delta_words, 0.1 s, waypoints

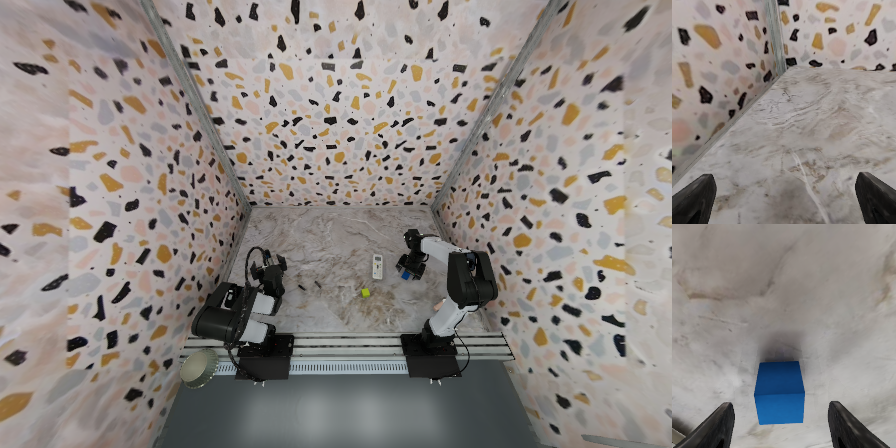R 331 842 422, -1 100 -4, 81 -2 -59, 65. L -306 760 449, -47 21 86, 88 13 45, 94. Camera 877, 0 75 66, 100 0 0

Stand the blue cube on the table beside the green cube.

R right 1 down 16 away 5 tipaway 1 cw 1 close 1 L right 0
